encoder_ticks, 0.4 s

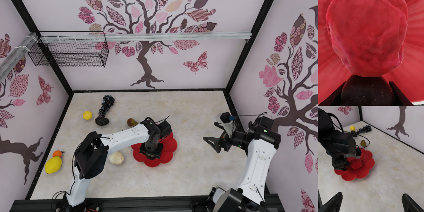R joints -35 64 65 -79 -63 -76, 236 -286 274, 58 68 -44, 75 -66 -2, 92. L joints -55 122 98 -67 1 -36, 234 -26 55, -1 1 -100, -31 -95 0, 58. Camera -126 -54 888, 64 -1 -77, -2 -100 0
1648,2780,2790,1152,1326,1184,92,1424,3432,3163,1290,2058,1635,58

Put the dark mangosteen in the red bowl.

1648,2780,2790,1152,1326,1184,93,1424,3432,3162,1290,2058,1635,72
